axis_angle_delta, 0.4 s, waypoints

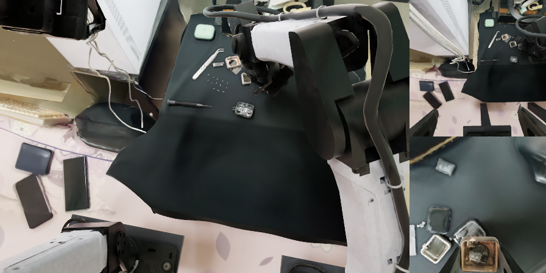R 445 -35 51, 30 -26 -92, -58 -81 4, 43. L 269 243 426, 45 -1 -89, -2 -100 0, 92. Camera 60 6 681, 32 15 -94, 18 -98 -9

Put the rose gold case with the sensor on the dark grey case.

right position: 0.5 0.4 -0.1; rotation: 0.58 -0.75 0.32 1.3; gripper: 3.8
left position: 0.0 0.0 0.0
